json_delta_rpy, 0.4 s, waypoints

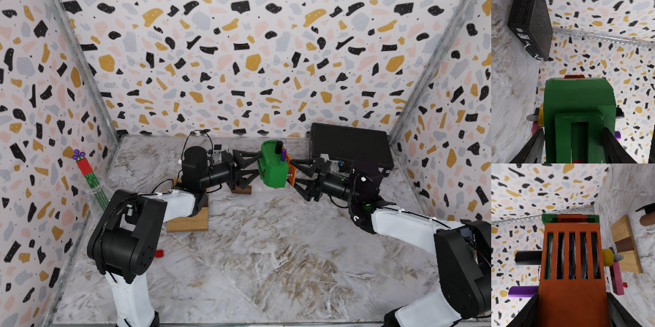R 379 -76 235, 52 85 -10, -17 -1 -99, 62. L 415 25 223, 40 -91 -3, 16 4 99, 59. Camera -136 88 848, 66 -4 -75, -2 -100 3

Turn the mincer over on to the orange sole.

{"right": {"position": {"x": -6.9, "y": 5.9, "z": -2.9}, "rotation": {"roll": -0.5, "pitch": 0.0, "yaw": 2.5}, "grip": 0.21}, "left": {"position": {"x": -4.9, "y": -5.0, "z": -0.8}, "rotation": {"roll": 0.1, "pitch": 0.0, "yaw": -1.5}, "grip": 0.19}}
